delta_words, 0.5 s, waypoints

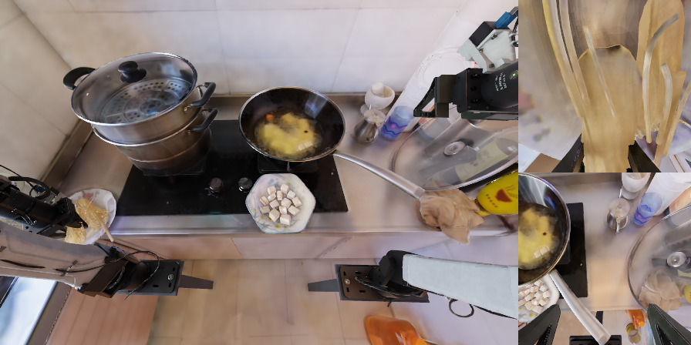R 357 252 295, 1 87 48, 100 1 -5, 92. L -527 537 151, 8 100 -5, 77 -3 64, 34. Camera 569, -1 85 53, 100 1 0

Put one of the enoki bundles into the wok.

R right 0 L left 18 up 50 away 10 tipaway 2 tipleft 4 close 1
